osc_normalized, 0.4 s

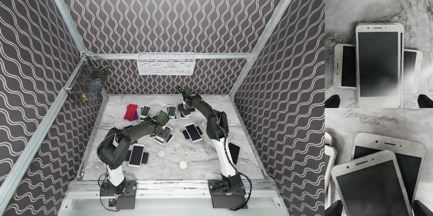R 538 -126 40, 35 4 -94, 11 -99 0, 80. L 322 62 72, 31 -19 -93, -52 -86 0, 89. Camera -116 61 900, 62 -1 -78, -1 -100 0

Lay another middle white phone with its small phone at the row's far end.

[-0.009, -0.012, -0.102, 0.001, -0.006, -0.043, 0.12, 0.052, -0.042, -0.172, 0.003, 0.006, -0.001, -1.00]
